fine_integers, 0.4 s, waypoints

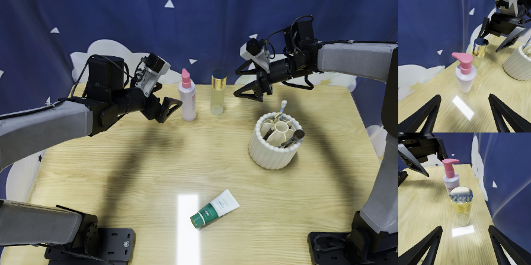R 423 -58 134, 11 88 -47, 99 -13 -1, 85. L 356 142 152, 59 -64 -49, -73 -68 1, 85. Camera -70 41 636, 53 2 -85, 2 -100 -1
42288,-5779,13435,-16757,-14626,-9944,8495,35649,14152,15222,22118,-9538,12885,8512

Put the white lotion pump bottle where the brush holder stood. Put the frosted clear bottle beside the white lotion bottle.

42364,1041,9588,-16206,-14993,-9750,8582,40471,8498,11452,21604,-9932,12818,8568
